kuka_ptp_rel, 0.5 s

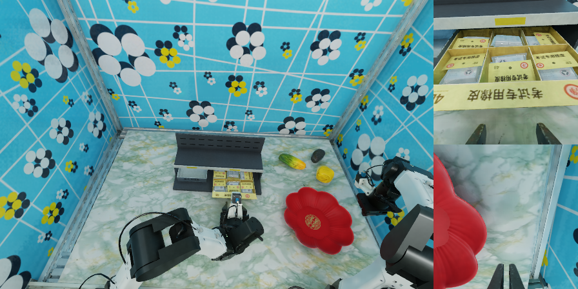R joints -32 101 81 -67 6 -32, 275 -495 107, -1 -11 -99, 1 -99 11, 5. L joints -65 119 57 20 -56 -37, 315 -29 44, 93 -1 -38, -2 -100 -1, 46. Camera -51 45 797, 67 0 -74, 3 -100 3

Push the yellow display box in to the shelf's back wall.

R: PTP_REL {A1 -0.07, A2 0.20, A3 0.01, A4 0.08, A5 0.07, A6 0.11}
R: GRIP(3.2)
L: PTP_REL {A1 1.68, A2 0.73, A3 1.35, A4 1.02, A5 1.27, A6 2.05}
L: GRIP(44.8)
